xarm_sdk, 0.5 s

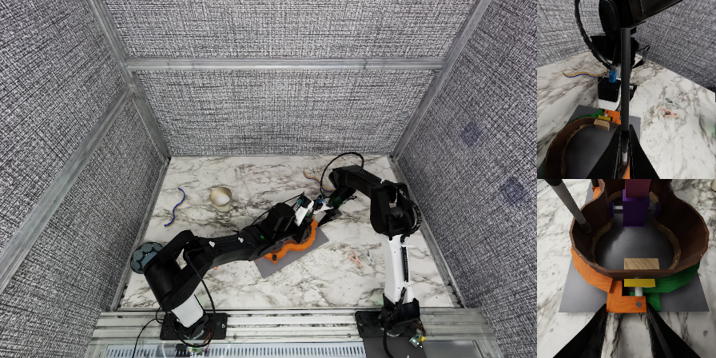R 364 -122 33, -32 61 -73, 88 48 1, 47. L 292 -67 151, 51 -75 -43, -78 -61 14, 9. Camera -127 75 880, 64 -1 -77, -1 -100 0
right.set_servo_cartesian([364.2, -122.3, 32.8, 179.0, -43.3, 119.5])
right.set_gripper_position(433)
left.set_servo_cartesian([292.4, -67.0, 151.2, 162.1, -63.1, -35.7])
left.set_gripper_position(80)

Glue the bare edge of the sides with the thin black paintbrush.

right.set_gripper_position(22)
left.set_servo_cartesian([296.6, -34.7, 154.0, 162.4, -62.5, -36.2])
left.set_gripper_position(0)
